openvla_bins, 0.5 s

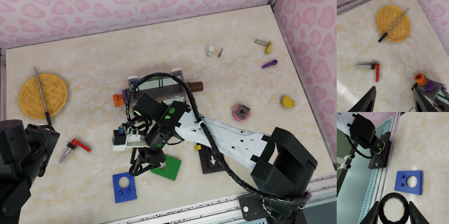R -94 158 623, -57 77 28, -32 -52 79, 42. L -314 64 546, -24 -31 92, 45 -88 -17, 52. Camera 767, 0 -28 -96

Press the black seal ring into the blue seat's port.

111 152 151 165 75 101 82 128 128 128 128 128 128 139
